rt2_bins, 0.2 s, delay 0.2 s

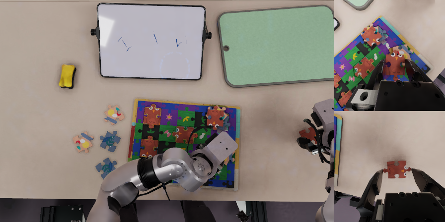R 279 -372 46, 27 9 -96, 29 -96 -1, 67. L 242 -119 40, 37 -41 -83, -76 -65 -1, 44. Camera 151 -1 859, 24 0 -97, -2 -100 -1

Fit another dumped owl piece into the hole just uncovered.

0 128 128 128 128 128 128 75 122 139 127 127 129 99 143
